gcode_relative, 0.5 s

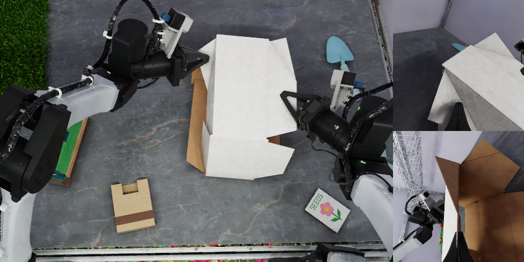R 345 -234 151, 74 62 -28, -3 -38 -92, 2. L 456 -65 115, 28 -93 -24, -80 -36 47, 0. Camera 0 -2 850, 36 -6 -93, -2 -100 5

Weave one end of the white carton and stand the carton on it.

T1 G91 G1 X-0.3 Y0.0 Z0.1 A0.2 B0.1 C0.0 S0.0
T2 G91 G1 X-3.5 Y-7.2 Z-2.4 A0.9 B1.2 C-0.5 S0.4
